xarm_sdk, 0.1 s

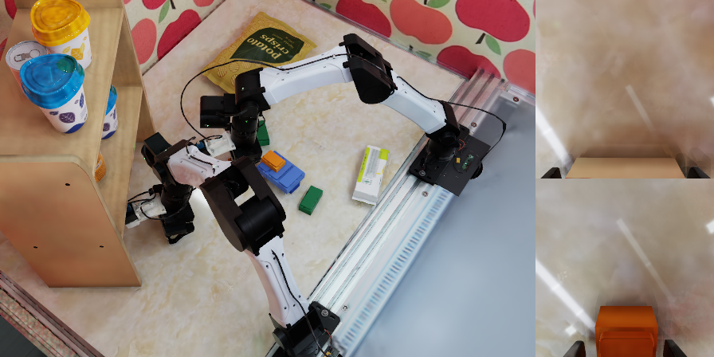R 370 24 22, 6 10 -99, 81 -58 -1, 51. L 398 256 18, 14 27 -95, 86 -51 -2, 82. Camera -135 607 1170, 31 -43 -85, -80 -59 1
right.set_servo_cartesian([370.3, 24.4, 21.8, -179.6, -6.9, 54.5])
right.set_gripper_position(463)
left.set_servo_cartesian([397.8, 255.8, 18.0, -179.0, -17.7, 59.4])
left.set_gripper_position(744)

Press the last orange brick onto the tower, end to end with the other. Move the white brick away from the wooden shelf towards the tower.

right.set_servo_cartesian([369.6, 23.4, 21.7, -179.6, -6.9, 54.5])
right.set_gripper_position(175)
left.set_servo_cartesian([397.7, 255.7, 19.1, -179.6, -17.6, 59.6])
left.set_gripper_position(467)
